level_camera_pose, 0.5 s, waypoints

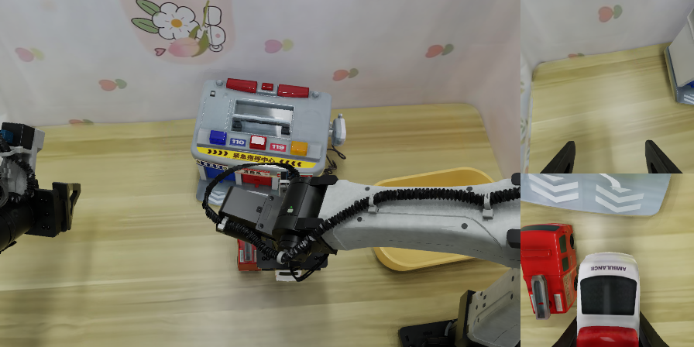R 45 681 226, 0 98 20, 100 0 1, 41. L -308 572 289, 9 68 73, 99 0 -12, 62. Camera 752, 0 88 48, 100 0 0
R511670306500598520600500501041 L423643322509568573599500488062

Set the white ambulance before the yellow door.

R512679309502597524600499498000
